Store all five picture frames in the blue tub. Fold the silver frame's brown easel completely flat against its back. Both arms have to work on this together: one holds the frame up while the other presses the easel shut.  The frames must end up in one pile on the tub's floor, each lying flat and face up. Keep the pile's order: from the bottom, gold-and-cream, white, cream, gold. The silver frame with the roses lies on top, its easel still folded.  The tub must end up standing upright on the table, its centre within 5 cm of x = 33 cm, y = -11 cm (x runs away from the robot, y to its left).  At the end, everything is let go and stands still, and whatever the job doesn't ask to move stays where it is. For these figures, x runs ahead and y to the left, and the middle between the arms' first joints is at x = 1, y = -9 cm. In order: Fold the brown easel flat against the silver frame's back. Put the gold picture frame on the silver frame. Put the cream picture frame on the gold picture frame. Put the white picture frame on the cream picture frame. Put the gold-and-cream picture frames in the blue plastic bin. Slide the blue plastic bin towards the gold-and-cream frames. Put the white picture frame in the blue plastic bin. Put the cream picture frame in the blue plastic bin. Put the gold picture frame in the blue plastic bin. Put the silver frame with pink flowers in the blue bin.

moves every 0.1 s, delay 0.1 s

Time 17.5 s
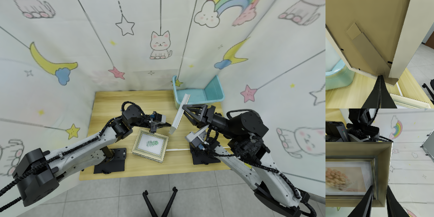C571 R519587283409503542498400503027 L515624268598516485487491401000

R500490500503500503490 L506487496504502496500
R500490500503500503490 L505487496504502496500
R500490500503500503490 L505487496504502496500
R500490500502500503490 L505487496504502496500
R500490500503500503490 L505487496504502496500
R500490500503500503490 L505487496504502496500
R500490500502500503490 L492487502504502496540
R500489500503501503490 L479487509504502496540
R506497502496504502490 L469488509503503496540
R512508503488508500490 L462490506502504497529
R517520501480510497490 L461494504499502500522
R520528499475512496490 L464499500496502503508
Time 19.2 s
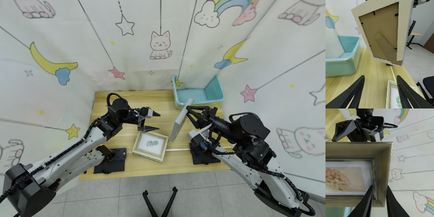C571 R525595285417517553503406534027 L501623272597518486490481402068

R525537494470515495490 L482503497482492513500
R525536493471515496490 L483501498482491513500
R525536493471516496490 L482502498483490513500
R525538492471516496490 L481504497483489514500
R526537491471517496490 L481504496483489515500
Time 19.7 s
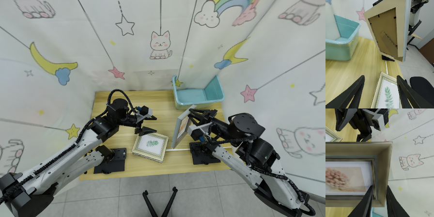C571 R532607286427535559509420560027 L497626269595530487500461408068

R526536491471517496490 L481503496484489515500
R526536491471518496490 L481503495484489515500
R526537491471518495490 L481504492484490515500
R526538491471519495490 L481504492485490515500
R526539490472519495490 L480504491486489516500
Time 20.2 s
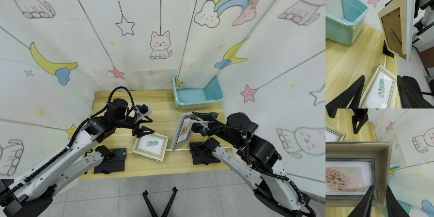C571 R539617286439552559522439576027 L493629269589544491518446418068

R526538489472520495490 L480503490486490516500
R527537488472520495490 L481502488486490516500
R527539487472520495490 L480503488487490517500
R527539486472520495490 L480504487487490517500
R526539484472520495490 L479505488487489518500
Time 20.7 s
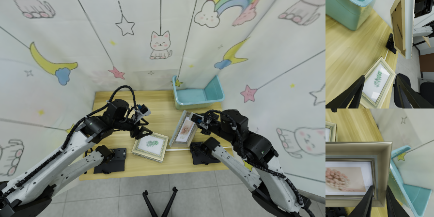C571 R547628286453568557541459582027 L489632267581558492536440429068

R526542483471520494490 L479506488488489518500
R527544482470520494490 L479506488488489519500
R527545480470520493490 L478507488489489520500
R527545477470520494490 L478508489489488520500
R525544475470520494490 L477509489489488521500
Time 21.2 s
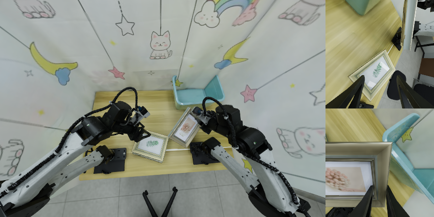C571 R555638287468580550560476576027 L486634264569572493555441440068

R527544475470521494490 L476509489490488521500
R526543474470521493490 L475508490491488522500
R527542473470521493490 L474508489492488522500
R526540471470521493490 L474508489493488522500
R527539470471521493490 L473508489494488523500
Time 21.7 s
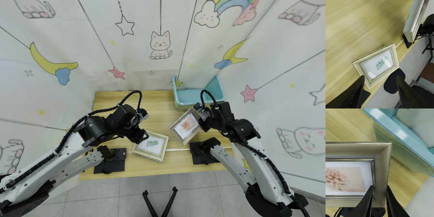C571 R562650286482591537578490562027 L482638261553584493573451452068

R526538468471521493490 L473507489495488523500
R525537467471521492490 L472507490496487523500
R523536468472521492490 L471507490497487524500
R521535469473521492490 L470506491498487524500
R517535471478515494490 L470505491499488524500
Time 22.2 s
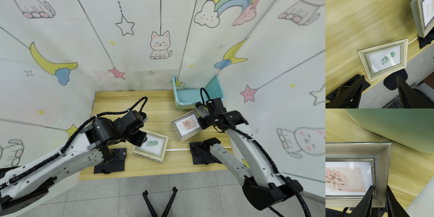C571 R569662283495598517591497541027 L478642258534594494586466462068

R513532472483509496490 L470504493500489522500
R511528473487505498490 L471502494500490519500
R509520474488503498490 L474500496500492515500
R507517474488502499490 L476498496500494514500
R506516473487501499490 L478498496500495513500
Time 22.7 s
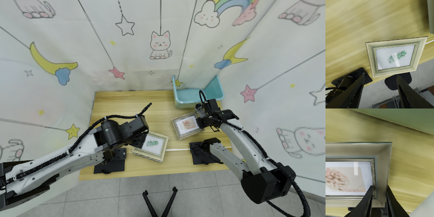C571 R572672282499599512595497532027 L474645256518598497594482470068

R506518471486501499490 L479497496500495513500
R506518469486500498490 L478497496500496512500
R506516469486500498490 L478497496500496512500
R506515470486500499490 L478497496500496512500
R505515470486500499490 L478497496500496512500
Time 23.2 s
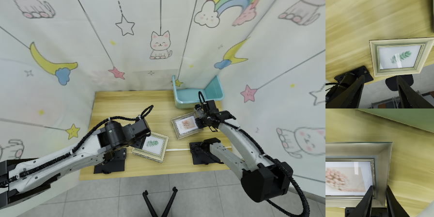C571 R572676283499599512595497531027 L472647255512599499595488473068

R505513469486500499490 L479496496500497511500
R506511468486500498490 L480495497500497509500
R506508468486500498490 L481494498500498508500
R506507468485500498490 L481495498500498508500
R506507467485500498490 L481494498500499508500
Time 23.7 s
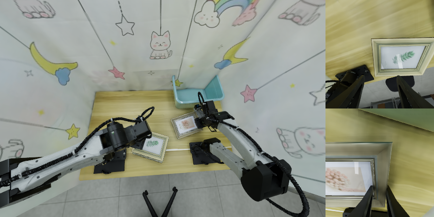C571 R572678284499599513595497531027 L472647255508600500596492474068

R506507467485500498490 L482494498499499508500
R506506468486500499490 L483495497499499507500
R505504471487500499490 L485498497499499506500
R505502475488500498490 L487500497499499505500
R503501479490499499490 L492500498499499503500
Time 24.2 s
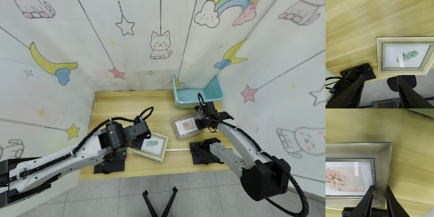C571 R573679280500600509595497531027 L469646255504600500597497475068

R502501483492499499490 L495500499
R501500487494499500490
R501500491496499500490
R500500495
hold
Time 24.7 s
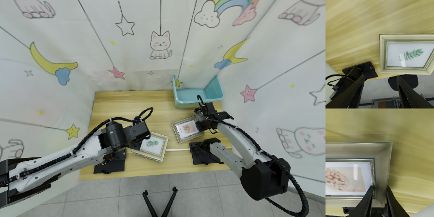C571 R574680276501600501595498531027 L467646254501600500597499475068

hold
hold
hold
hold
R499499501501500501540 L504511499
R499498501501500501540 L507523499
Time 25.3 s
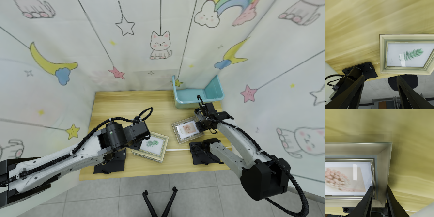C571 R574680275501600500595499532030 L467646254501600500597499475068

R499496501501500500534 L510533499
R500495501 L514536500
R500490502 L516533501501501497500
R500486503 L517531501501501497500
R500477505 L515527502501501497500
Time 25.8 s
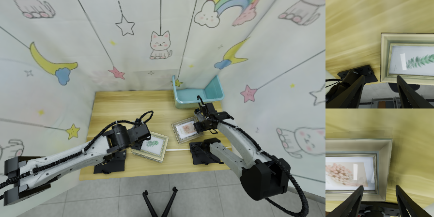C571 R574679274501600499595500532067 L466656253499600499597500476068

R500472506 L514523501
R500472504 L512519501
R501476501 L511515500
R501480499 L509513500
R501482500 L508512499
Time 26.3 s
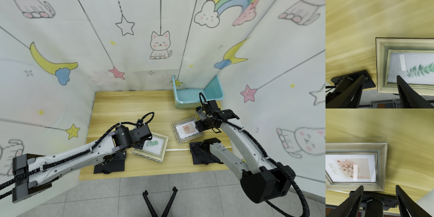C571 R574671275500600500595500532067 L468662254501600500597499477068

R501483501 L507512499
R500484502 L506512498
R500484503 L506511498
R500484503 L506511498
R501486503 L506510498
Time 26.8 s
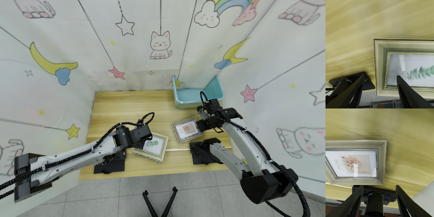C571 R574667275501600499595500532067 L468663254502600500597498477068

R501489503 L505510498
R500492503 L505509498
R500493504 L505509498
R500493505 L505508498
R500493505503501500500 L505508498
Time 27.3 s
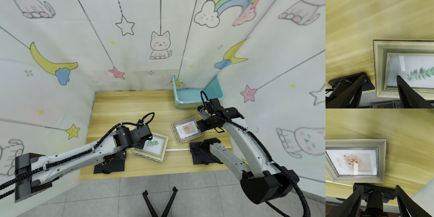C571 R574666274501600498595500532067 L469664254502600500597498477068

R500494504 L504507498
R501497502 L503504499
R501499501 L502504499
L501504499
L501504499
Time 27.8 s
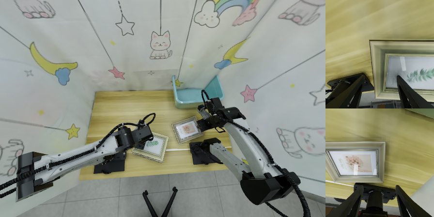C571 R574664275500600501595500532067 L469665254502600500597498476068

L501504499
L501504499
L501504499
L501504499
L501504499
L501504499
L501504499
R500486501502501500500 L501503499499501501460
R500472501504503501500 L500502499499501501460
R500460500506504502500 L496501500499500502460
R500458496505504502500 L494501500500500503470
R501459492503504502500 L495501500499500502474
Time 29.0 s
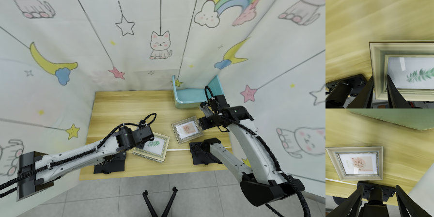C571 R573655278499600508596499529067 L471665254504600500597496475026

R501461491502504502500 L495501500499500502474
R501464492504504502500 L494487500499500502474
R501467492506504503500 L495474499
R500470493508504503500 L493461511499497502490
R500471494510504504500 L493451525500495501490
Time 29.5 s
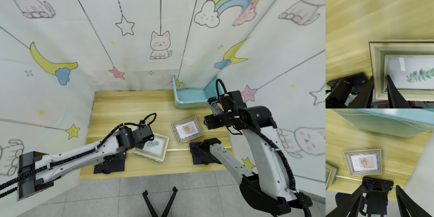C571 R574638278497598518597498524067 L470663254502600499597498475026

R499475496510503504500 L501456536501492499490
R498479498510502504500 L508466537500492500490
R498483499509502503500 L513474534500493501490
R497483501509502504500 L524480526500493500490
R497482502510501504500 L532482519501493498490
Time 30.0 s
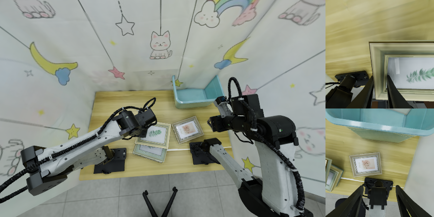C571 R574629276496595530598498520067 L474653267500600499599500488026

R497481504511501504500 L539484514501491498490
R497486503508501503500 L530485508501492498490
R497485505508501503500 L532485506501492498490
R498483506509501503500 L534484505501491497490
R498480508510501503500 L543484508502490497490
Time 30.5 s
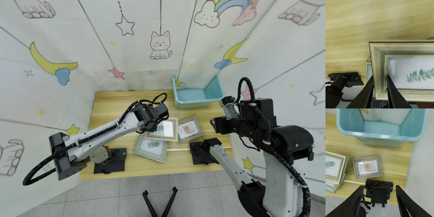C571 R574622276494591541598499518067 L487653273499600499600501496026

R498484507509501503500 L534486505502492497490
R499483510508501502500 L532486504501491498490
R501481513507502502500 L533485505501490498490
R502477517508503502500 L542484508501490498490
R501483516506501501500 L532486505501492498490
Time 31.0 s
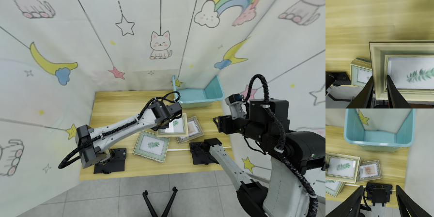C571 R575615278494587549599499514067 L502653277500600500600500506026

R500489519503500501500 L530487504500492499490
R502491523501499500500 L530485503500491499490
R503490527500499500500 L539484506500490498490
R501493523 L529486502500492499490
R502495524500497501500 L524493493500491499490
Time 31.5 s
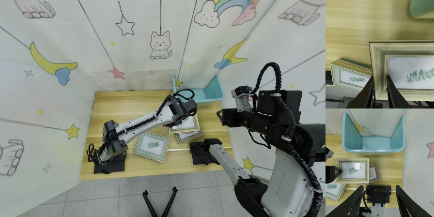C571 R578611283498587549600498508067 L519653281502600501599498515026

R503496526499497501500 L523498485499489500490
R505494531499498500500 L530501482500487498490
R505497533498497501500 L527508476500487498490
R505499533499498501500 L516514471500487500490
R506499532500498501500 L511516469500487500490
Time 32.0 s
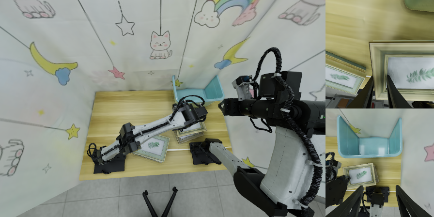C571 R581610292499590543600499505067 L528659275499600501597500526026

R503498526502497501500 L511509480501489497490
R504495529505498501500 L512508490502492494490
R505495532506498501500 L512507498502494493490
R506495536506498501500 L510506500502496493490
R504497531506497501500 L512495502502497492490
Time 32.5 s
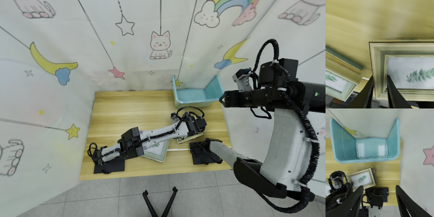C571 R584611299500592539600499502067 L528671267494600499594506534026

R503496529507497501500 L510494502502498493490
R503495527508497501500 L505495500502499495490
R503495527509498501500 L503496499501499496490
R503496527509498500500 L500496498500499497490
R502496526508497500500 L499497498
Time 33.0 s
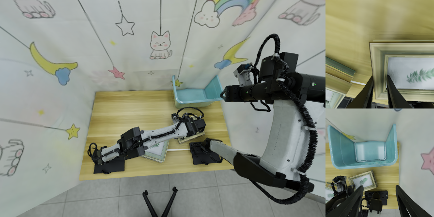C571 R586611304500591540600500501067 L531674268499600501594500535026

R502497525507497500500 L497498497
R503497525507497500500 L496499497
R502496525508498500500 L494500496
R501495522508497500500 L494499496
R500495519507497501500 L494499497
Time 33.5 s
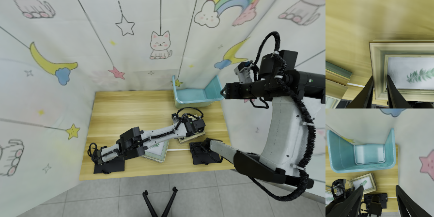C571 R588611308501591542600499500067 L532675268502600502594497535026

R500496517506497501500 L494499496
R499496516506497501500 L494499496
R499496516506497500500 L494499496
R499496516506497500500 L494499496
R499496514505497500500 L494499496
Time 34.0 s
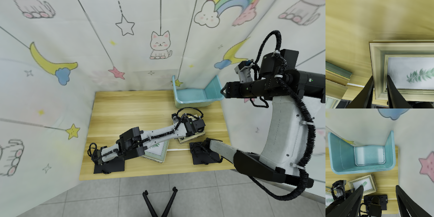C571 R588611309500590544600500500067 L532675268502600502594497535026

R499497510504498500500 L494499496
R499498506 L494499496
R499498502 L494499496
L494499496
L494499496
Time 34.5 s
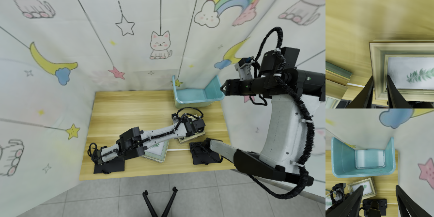C571 R588610313499588548600500502067 L532675268502600502594497535026

L494499496
L494499496
L494499496
R500501498 L494499496
L494499496
L494499496
L494499496
L494498496499500502540
L494497496499500502540
L495496497499500501535
L498495498
L498489498
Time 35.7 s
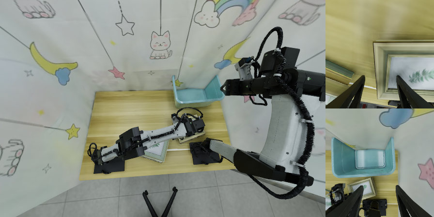C571 R588610313499588548600500502067 L531675268501600502594499535067

L498484498
L498469498
L498455498
L485447495499503500500
L467451491499507501500
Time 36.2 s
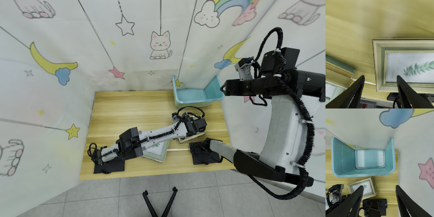C571 R588610313499588548600500502067 L533669268503600502593497535068

L449462486499511503500
L446462487499514500500
L452463489500515497500
L472469495501512494500
L476475496501513493500
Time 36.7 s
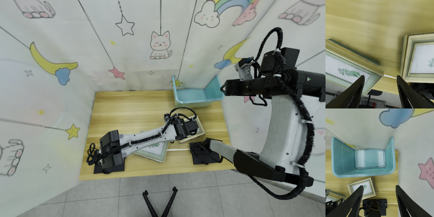C571 R588610313499588548600500502067 L514662262495600500597505524068

L473478496501513493500
L463478495501515494500
L475475498501511492500
L476475500502511491500
L473478499501512492500
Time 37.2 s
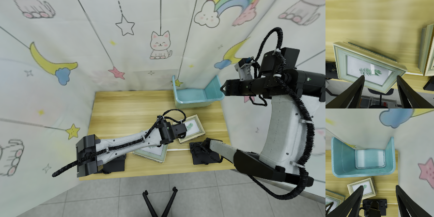C571 R588610313499588548600500502067 L501660259495600499599505510068

L463481496501514494500
L474480498501511494500
L474480498501512493500
L470481497501512494500
L462483495501513495500
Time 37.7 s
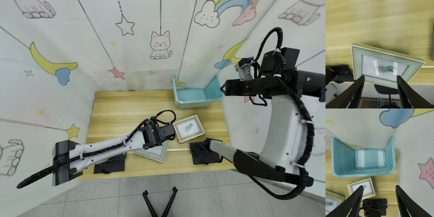C571 R588610313499588548600500502067 L489657256497600499600503497068

L471481497501511495500
L475483497501510496500
L475486497500509497500
L472488496500508499500
L475486496500507498500
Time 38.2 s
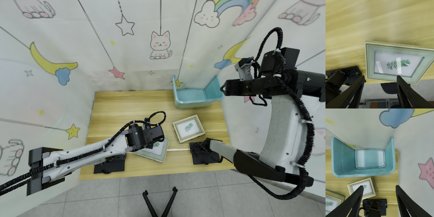C571 R588610313499588548600500502067 L479655254500600500599500485068

L479486496500507498500
L481488497500506499500
L482489497500505499500
L482489497500504499500
L482488497500504499500
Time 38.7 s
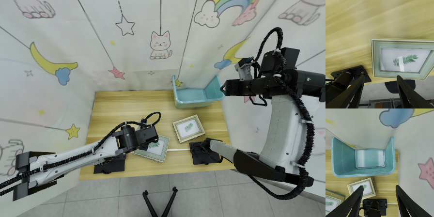C571 R588610313499588548600500502067 L474654253501600500598499479068

L482488498500504499500
L485489498
L488490498
L491490499
L492490499
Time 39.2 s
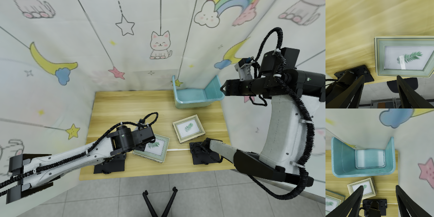C571 R588610313499588548600500502067 L471654252501600500597499476068

L492490499
L492490499
L493491499
L496493499
L499496500
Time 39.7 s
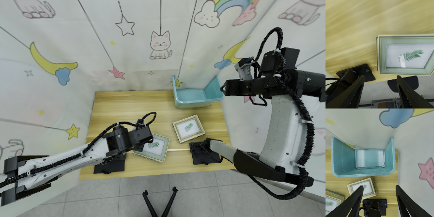C571 R588610313499588548600500502067 L469652252501600500597499475068

L502498500
L503498501
L504498501
L504498501
L503499501
hold
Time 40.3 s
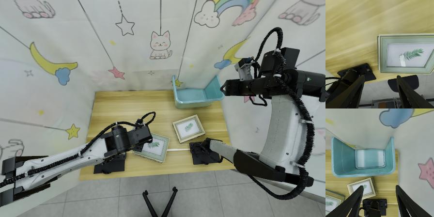C571 R588610313499588548600500502067 L469651252501600500597499475068

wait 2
L506515499
L509528498
L509529497
L509533497
L512531498500499499500
L511533497
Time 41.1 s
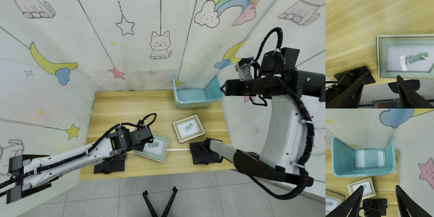C571 R588610313499588548600500502067 L470658252501600500597499475068

L509526498
L508523498
L507520498
L505521497
L503520497
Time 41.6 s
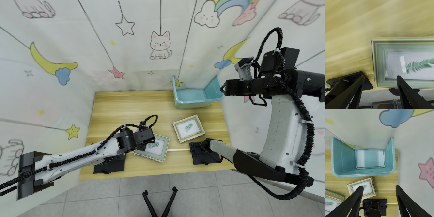C571 R588610313499588548600500502067 L471664252501600500597499475068

L503519496
L503519496
L502519496
L502518496
L502515496
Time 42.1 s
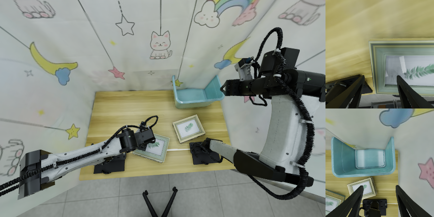C571 R588610313499588548600500502067 L471668252502600500597498475068

L502512496
L501511496
L500510496
L500510496
L499510495
